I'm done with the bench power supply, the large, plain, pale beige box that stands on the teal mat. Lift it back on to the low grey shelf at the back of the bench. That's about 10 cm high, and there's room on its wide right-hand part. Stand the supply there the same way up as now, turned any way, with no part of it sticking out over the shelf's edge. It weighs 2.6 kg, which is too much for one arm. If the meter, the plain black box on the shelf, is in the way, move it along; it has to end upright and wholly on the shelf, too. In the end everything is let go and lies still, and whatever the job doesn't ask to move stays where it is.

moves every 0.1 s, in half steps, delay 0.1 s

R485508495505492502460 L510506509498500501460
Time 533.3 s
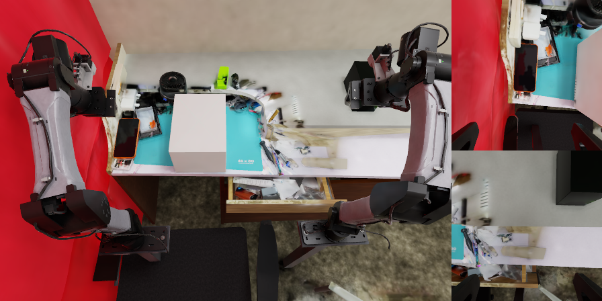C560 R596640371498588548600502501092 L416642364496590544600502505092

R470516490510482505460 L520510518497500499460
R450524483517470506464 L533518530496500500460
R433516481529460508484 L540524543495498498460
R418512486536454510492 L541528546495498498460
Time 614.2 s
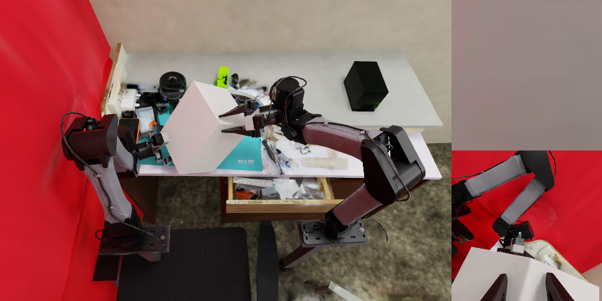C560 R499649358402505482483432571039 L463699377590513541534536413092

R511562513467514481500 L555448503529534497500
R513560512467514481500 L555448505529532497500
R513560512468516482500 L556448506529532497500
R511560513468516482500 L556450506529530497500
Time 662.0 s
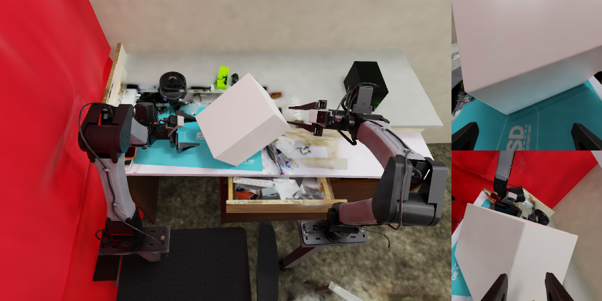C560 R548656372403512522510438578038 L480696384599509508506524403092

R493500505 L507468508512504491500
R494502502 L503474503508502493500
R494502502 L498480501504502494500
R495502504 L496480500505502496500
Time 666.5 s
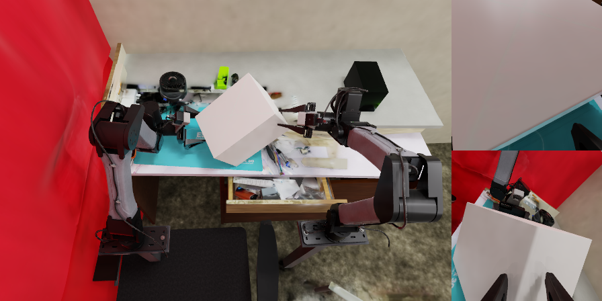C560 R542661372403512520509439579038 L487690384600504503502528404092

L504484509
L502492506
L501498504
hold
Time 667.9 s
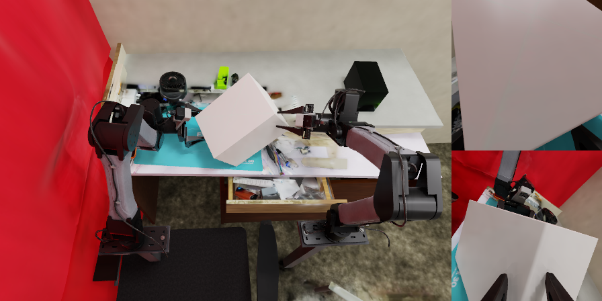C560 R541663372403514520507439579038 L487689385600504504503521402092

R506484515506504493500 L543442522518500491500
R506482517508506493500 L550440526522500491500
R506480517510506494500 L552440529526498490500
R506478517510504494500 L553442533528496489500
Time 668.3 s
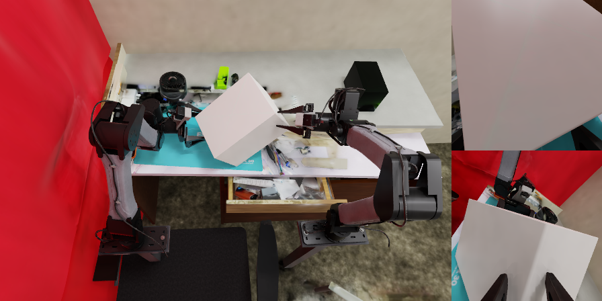C560 R541662372403515520507439579038 L488689384600503502501519402092

R506476515512504493500 L552442536528494489500
R506476515512504493500 L554442539529492487500
R507476512511504496500 L551434538529490487500
R506476510511504496500 L551426538532488488500
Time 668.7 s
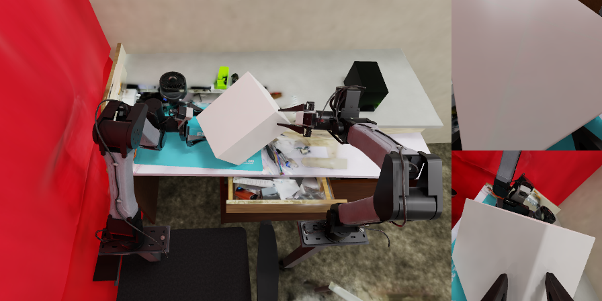C560 R542661373404516521506437578038 L489689385600502499498522402092

R510478509507504497500 L550420536528488489500
R512480510506506498500 L552418536526488490500
R517482511504508500500 L553414533521492494500
R518482508501510502500 L554410531518492495500
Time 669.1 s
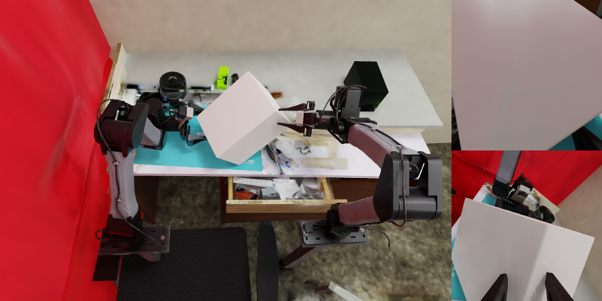C560 R542661374404516522507437577038 L490689385600502497496522402092

R523484510499512503500 L554406529513494499500
R525486510499512503500 L551400528513492501500
R527486509500514504500 L551402528511494502500
R525486510500514504500 L553408527510494503500
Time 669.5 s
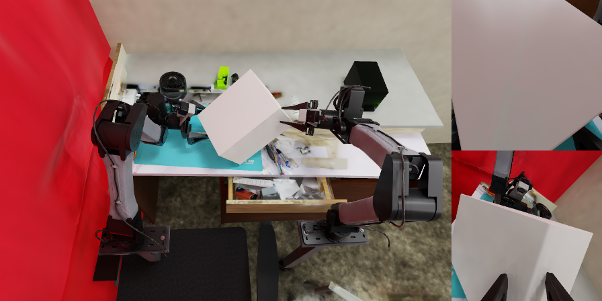C560 R545661375404515526512440579038 L491685385600504494494515401093

R525488510498514505500 L554416524507496506500
R525488510496512506500 L554422524505496507500
R525490510494514507500 L554426522501496508500
R525492510494514507500 L553430521500496511500
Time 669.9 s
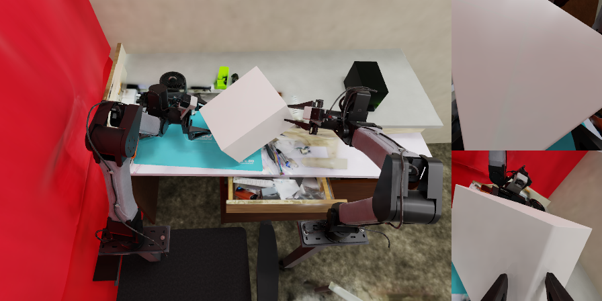C560 R549660377406513531519443580038 L493680386600506492492509401093

R527494509492514507500 L553436521496494512500
R530494510491514510500 L552442523495494515500
R530496510491514510500 L552454525494492517500
R529498508490512512500 L551464528491492521500
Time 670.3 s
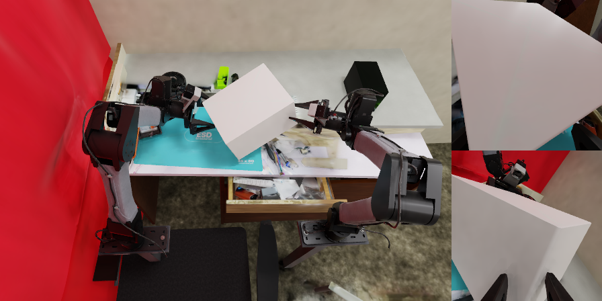C560 R553661379408510538527447580038 L496674387599509491491498400093

R529498508490512512500 L549474526490492523500
R528500506488510513500 L546482525488492524500
R526500507489510515500 L545488521488494524500
R526502507489508515500 L543498518485496523500
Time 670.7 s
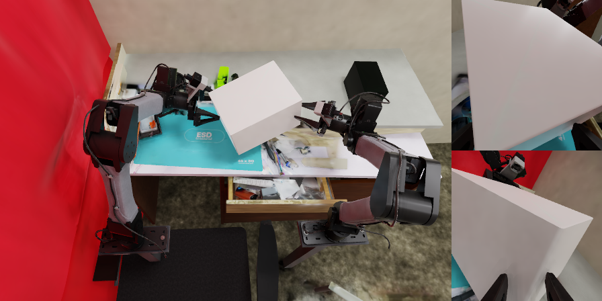C560 R558662381411507544536454581038 L499670391598516492494488401093

R526502505489508515500 L542506516485498523500
R526500505490508514500 L542516516483498522500
R523498504492506514500 L542530516480500520500
R523496504494506511500 L540540515477500519500
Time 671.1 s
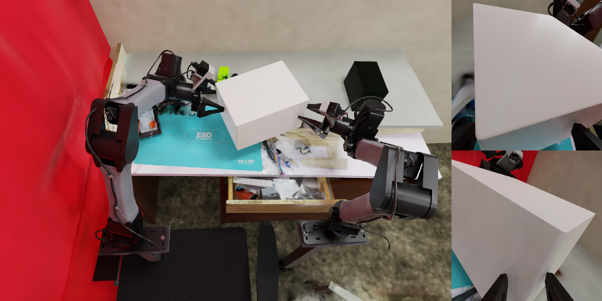C560 R562665382413504549544463582038 L502664394597524494498482402093

R523494504495506510500 L540550515478500521500
R525494503497506510500 L541558517478500521500
R529494504499508509500 L542544516480504516500
R532492505499508509500 L542530516482506509500
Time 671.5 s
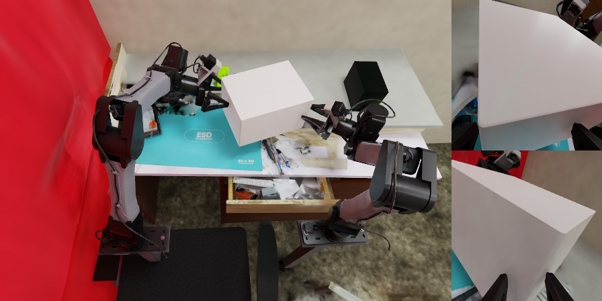C560 R566666383415502553550470581038 L506664397595530493500475403092

R532488505502508506500 L544528513483508506500
R532486505503510503500 L545528511485508506500
R532482505506510500500 L544530509488508502500
R532484505506510500500 L546532508489510500500
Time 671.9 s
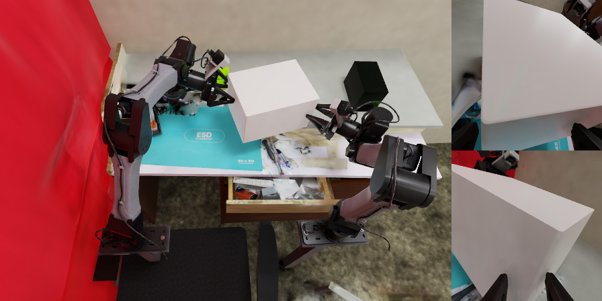C560 R570665384418500557555472579038 L510664400594533490500472404092

R531486503506510498500 L548534507489510500500
R531488503506512498500 L551534510489512500500
R531490503504512499500 L550536509491512499500
R531490503504512499500 L550538507491510499500
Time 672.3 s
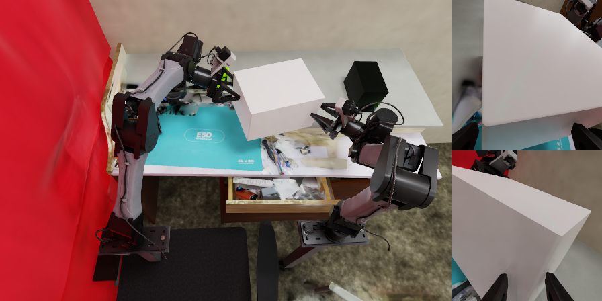C560 R574665385421500561558472576038 L515663403593533488497471404092

R531488503504510499500 L547540506491510499500
R529488502506510498500 L545540506489510500500
R524488501506508498500 L538542505489510500500
R520488501506506498500 L530542501489508500500
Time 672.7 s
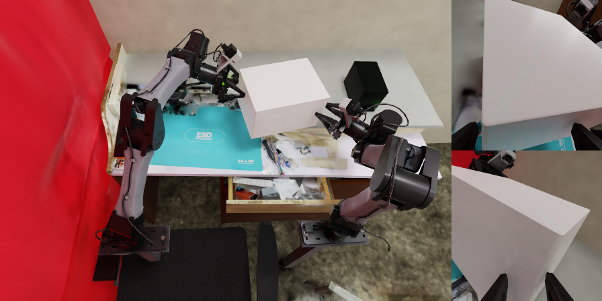C560 R577665385423500564562472574038 L519663405593533486495472404092

R515486501506506498500 L526542501491506499500
R511488500506504498500 L522538502493506498500
R508490499 L519534504493506498500
R506490498503502497500 L514532503493504498500
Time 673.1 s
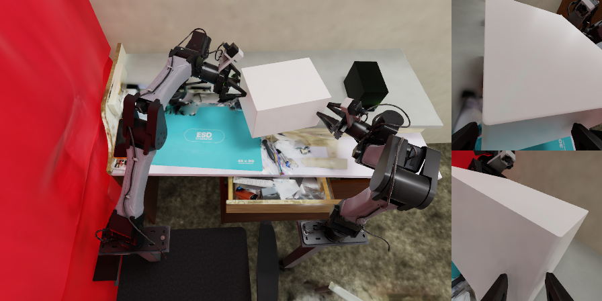C560 R578665385424499565562471573038 L519663405593534485495471405092

R505492496503500497500 L511530502495504498500
R505492496 L511532500495504498500
R505490496 L511532500495504498500
R505490496 L511532500495504498500
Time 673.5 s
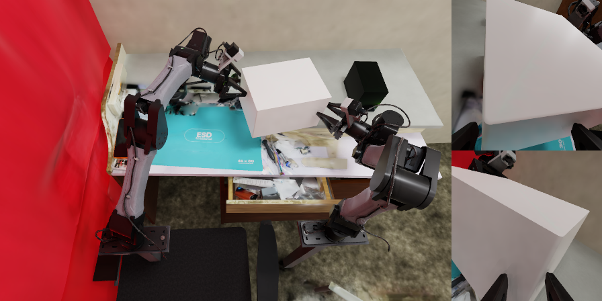C560 R578665385424500565562472573038 L519663405593534485495470405092

R505490496 L511532500495504498500
R505490496 L511532500495504498500
R505490496 L511532500495504498500
R503488497 L511528500495504498500
R503488497 L509526501
R502492499 L509520501
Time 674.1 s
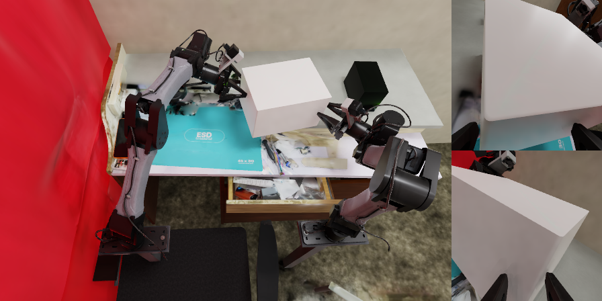C560 R578664385424500565562471573038 L520665405593532483494468405092

R503494501 L507514502
R501494502 L507512502
R501494502 L507512502
R501494502 L507512502
R501494502 L507512502
R501494502 L507512502
R501494502 L505512502
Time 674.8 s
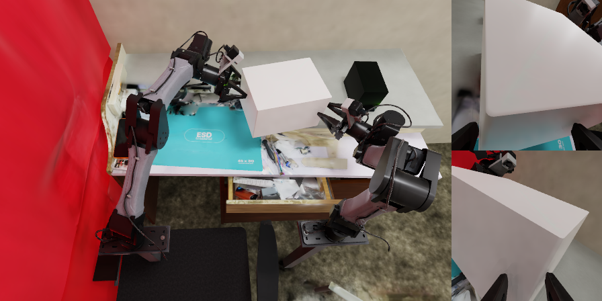C560 R578664385424500565562470573038 L520665405593531483493468406092

R501494502 L505508502
R501494502 L504506500
R500494500 L503502501
R500494500 L503502501
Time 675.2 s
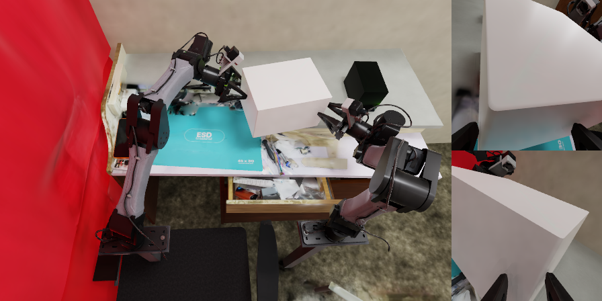C560 R579664385424500565562470573038 L520666405593531482493467406092

R500494500
R500494500
R500496500
R500496500
R500496500
R500496500
R500496500
R500496500
R498492501 L507502506
R497490503503498497500 L508504510
R494488502 L515502511504500500500
R492488501505496496500 L520498507
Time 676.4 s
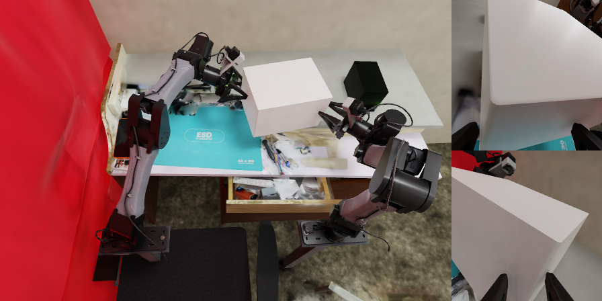C560 R579663385424500565562470572038 L521668406593532483493468405092

R494490502500498496500 L524490506506498500500
R496486506496498495500 L531486509510494498500
R502486510492502495500 L535484514512490498500
R502486512489502494500 L536480516514488497500
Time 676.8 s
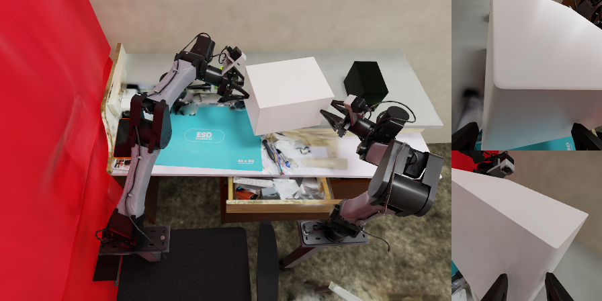C560 R581662387426503567564472572038 L523671408593533485496468405092

R503486514485502493500 L539458517519484495500
R503488514483504494500 L539436519525482493500
R506494515476504494500 L541426523529480491500
R506500515473504495500 L542420527530478489500
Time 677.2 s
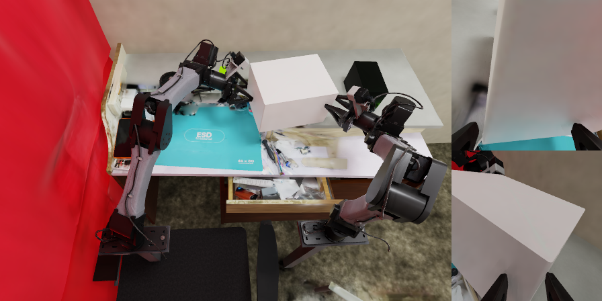C560 R585660390431512571568476570038 L526676412593535493505469405092

R506502515469504497500 L545422528530476489500
R506506515468504499500 L545422528529476487500
R503506514466504500500 L545424528529476487500
R502506516464502501500 L547426527529476487500
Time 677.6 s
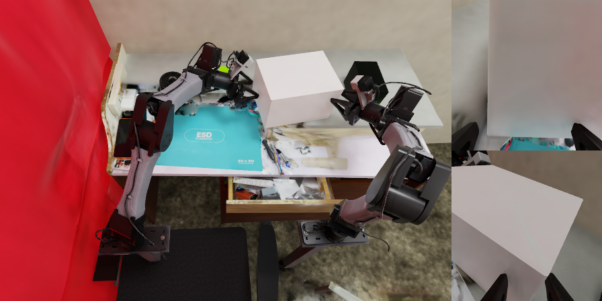C560 R590659394438525575573483566038 L530676417594534506515476404092

R500506517465502503500 L548424525530476489500
R498506516465502503500 L548424525530476489500
R495506515465502505500 L547422523530478489500
R493506515465502505500 L546424521527480487500
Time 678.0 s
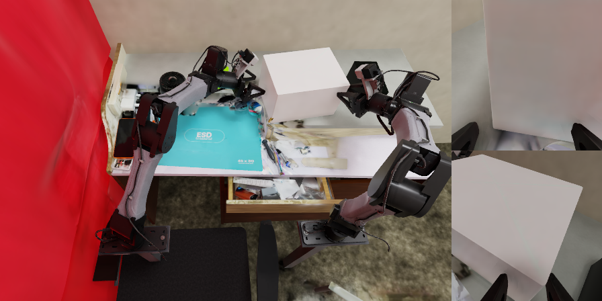C560 R596657398446539575578491561038 L535675422592533521527484405092

R490506514468500506500 L545424517527482486500
R490506514471500507500 L542426516527484486500
R487508516479496508500 L540426515526488484500
R485512516486492509500 L538428511526490484500
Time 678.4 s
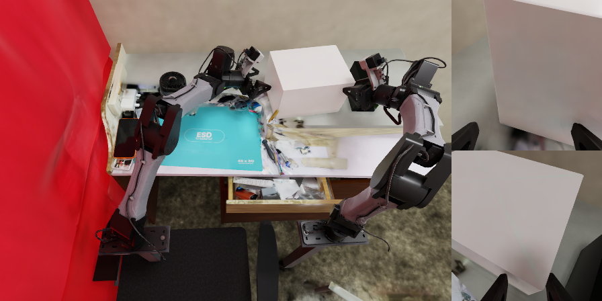C560 R600656400452550572582496557039 L538673425589532533538490408092

R480512516494488511500 L536430510524492484500
R478510515496486512500 L533432507524494484500
R478512509496488512500 L520434507520496486500
R478514504495490510500 L510436509517498487500
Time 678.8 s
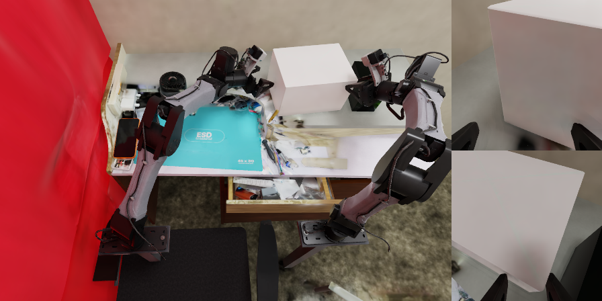C560 R602656402453551572583497556038 L540672428587530540544494410092

R477514500495490510500 L505440507515500488500
R478516500495492510500 L499440509515500490500
R481516501495492510500 L494442513515498490500
R483518500495492508500 L491442516514498491500
R485518499495494508500 L486442518514498491500
R487520499494494507500 L481444522514496491500
R487520499494496507500 L481444522514496491500
R487520499494496507500 L481444522514496491500
R487520499494494507500 L481444522514496491500
R487520499494496507500 L481444522514496491500
R487520499494496507500 L482446520512496491500
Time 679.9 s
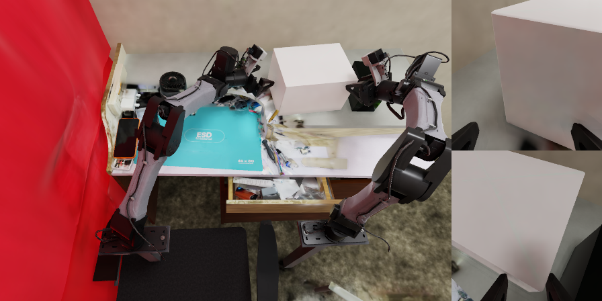C560 R602656402453551572583497556038 L539671429587528542545495411092

R487520499495496508500 L484452515510498494500
R487520499493496509500 L488462509507500495500
R487520499495496508500 L490470506
R487520499495494508500 L489472504
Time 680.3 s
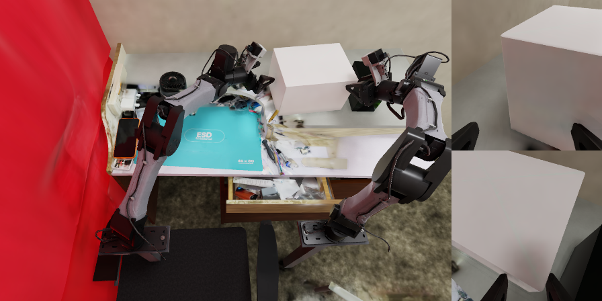C560 R602656402453551572583497556038 L539669430587525543545497411092

R487520499492494507500 L489474504
R487520499495496508500 L489474504
R487520499495496508500 L491476504
R487520499493496509500 L491476504
R487520499493496509500 L490476502
R487520499493496509500 L488478502
R487520499493496509500 L488478502
R487520499493496509500 L490478502
R487520499494496507500 L490478502
R487520499494496507500 L490478502
R487518499494496507500 L488478502
R487518499494496507500 L489478504
R489518498494496507500 L490478502
R489518498494496507500 L490478502
R487518499494496507500 L490482502
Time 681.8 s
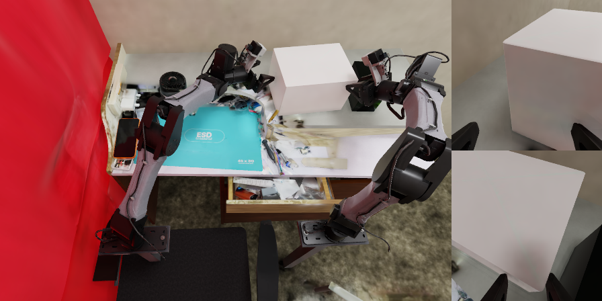C560 R602656402453551572583497556038 L539668430587524543545497411092

R487518499494496507500 L490482502
R487518499494496507500 L490480502
R487518499494496507500 L490480502
R489518498494496507500 L490482502
R489518498494496507500 L490480502
R489518498494496507500 L490482502
R489518498494496507500 L490482502
R489516498494496507500 L490482502
R489516498494496507500 L490482502
R489516498494496507500 L490480502
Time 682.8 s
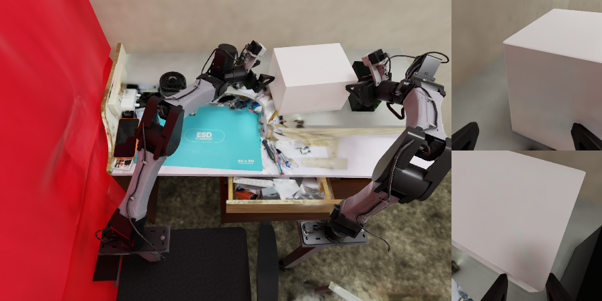C560 R602656402452551572582498557038 L539668430587524543545498411092

R489514498495496504500 L492482501
R489514498495496504500 L491486499
R489514498495498504500 L493490498
R491514499495498504500 L493490498
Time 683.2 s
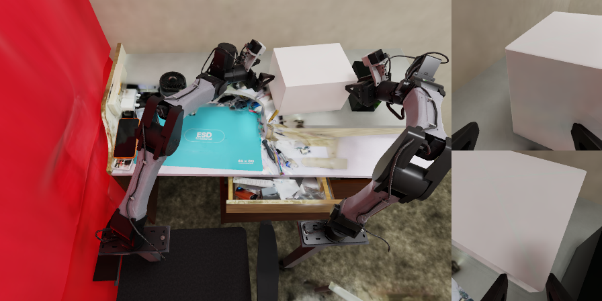C560 R602656402452551572582498557038 L539667431587524544545498411092

R490514497495498504500 L493490498
R490514497495496504500 L493490498
R489514498495496504500 L493490498
R501502485495496504500 L472484489
R513490472495498504500 L452478480
R523474453495498504500 L433468464
R530458437 L427454455
R528456444 L446454459
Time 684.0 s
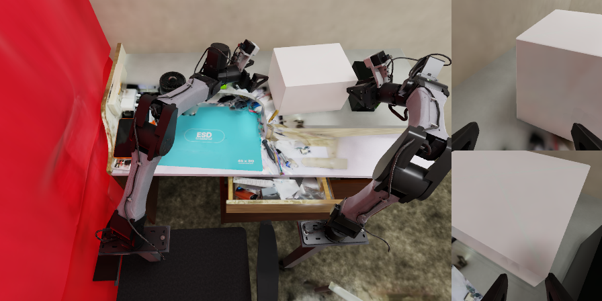C560 R603655397448551568581504558038 L530665428586525544546496412092

R526452450504498494500 L458458456506504498500
R520452452506498493500 L468474456
R521452454507500491500 L468488456
R520452456507502491500 L471488462
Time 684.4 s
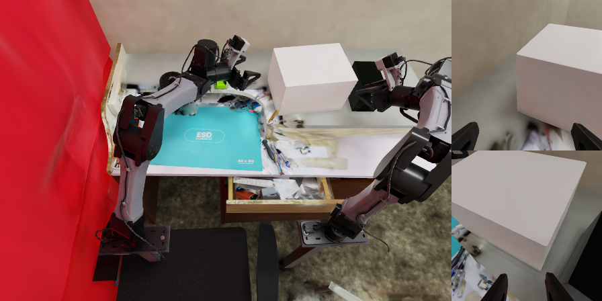C560 R607651392447551568581506559038 L524657422587523544546497411092

R515456462506500489500 L475490469
R511456466508500488500 L479492472
R510458470508502488500 L484496474
R511462472508502488500 L484498474
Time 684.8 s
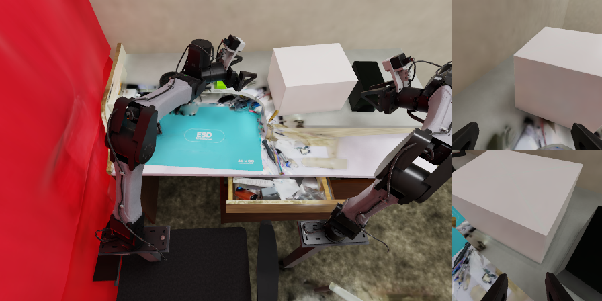C560 R608649388446551567580507559038 L521654419587522544546497411092

R511460472508502488500 L484498476
R513458473510502488500 L484498476
R512460474508504488500 L484500476
R509466477508504488500 L488504479
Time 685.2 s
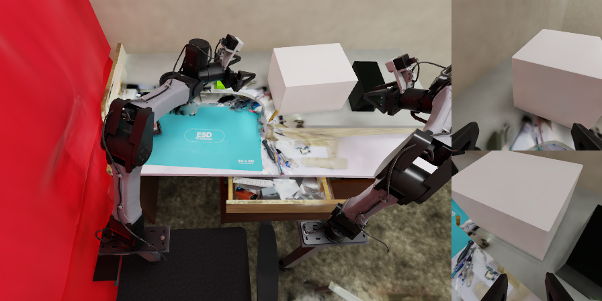C560 R609648386446551567580507560038 L520652418587522544546497411092

R508468482508504488500 L489510483
R507470485508502488500 L492512486
R510472486508504488500 L493516488
R510472488508504488500 L493514488
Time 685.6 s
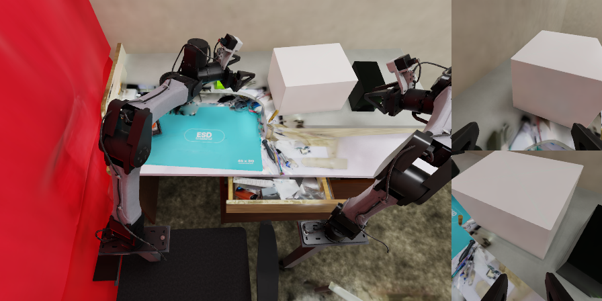C560 R608647385446551567580507560038 L520652417587521544546497411092

R511470489508504488500 L493514488
R511472489508504488500 L493514488
R511470489508504488500 L493514488
R511472489508504488500 L493514488
R511472489508504488500 L494510490
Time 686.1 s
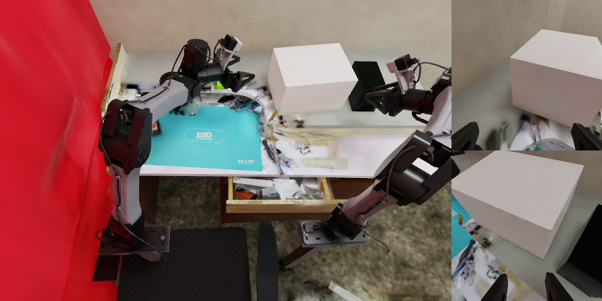C560 R608647385446551567580507560038 L519653416587522544545496411092

R511472489508504488500 L495504493
R511472489508504488500 L497502497
R511472489508504488500 L499502498
R509474490507504491500 L499506498
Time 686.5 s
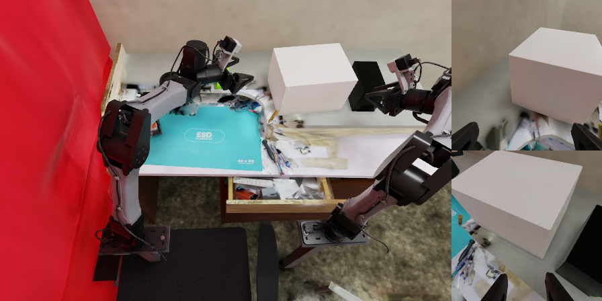C560 R609646385447551568580505559038 L519653416587522543545498411092

R503484492505502492500 L499506498
R503496497 L499506498
R504504499 L500504500
R504506500 L500504500
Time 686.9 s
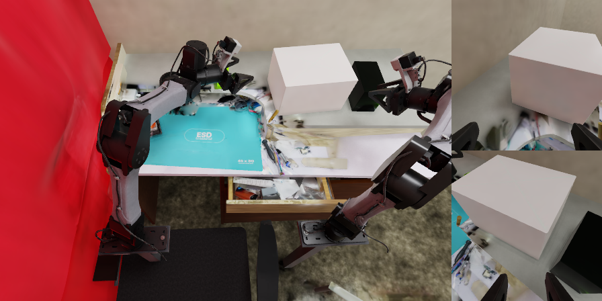C560 R609643384449550570581500559038 L519653415587522543545498411092

R504506500 L500504500
R504506500 L500504500
R504506500 L500504500
R504506500 L500504500
R504506500 L500504500
R504506500 L500504500
R504506500 L500504500
R503506501 L500504500
R502506499
R502506499
R502504499
R502504499
R502504499
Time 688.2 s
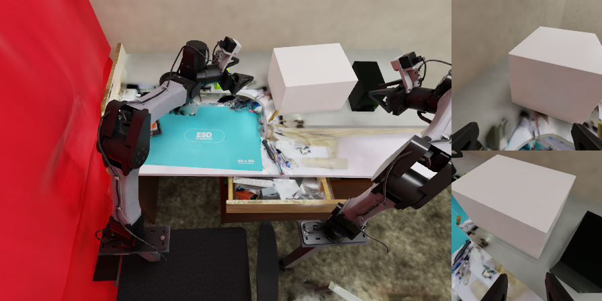C560 R609643384449550570581500559038 L519653415587523543545497411092

R503506501
R502504499
R502504499
R502504499
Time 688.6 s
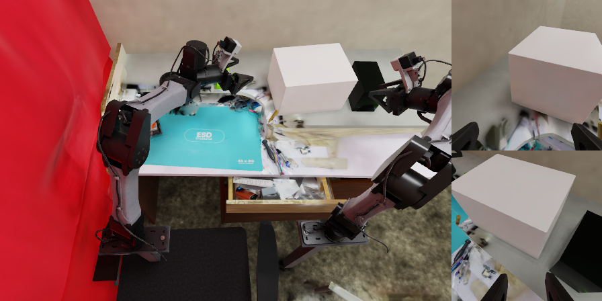C560 R609643384449550570581500559038 L519653415587523543545497411092

done
